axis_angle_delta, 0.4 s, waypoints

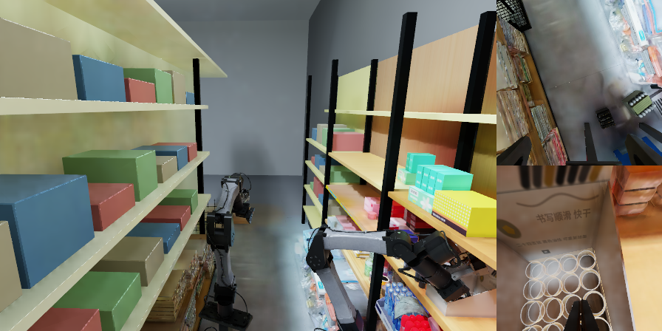R 15 -543 36, 19 -78 -60, -98 -21 -3, 3. L 270 278 43, 47 1 -88, 0 -100 -1, 92. Camera -841 -213 574, 91 37 -21, 38 -93 0

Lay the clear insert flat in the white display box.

right position: -0.2 -0.2 -0.9; rotation: 0.85 0.51 -0.13 3.9; gripper: 0.2
left position: 0.0 0.0 0.0
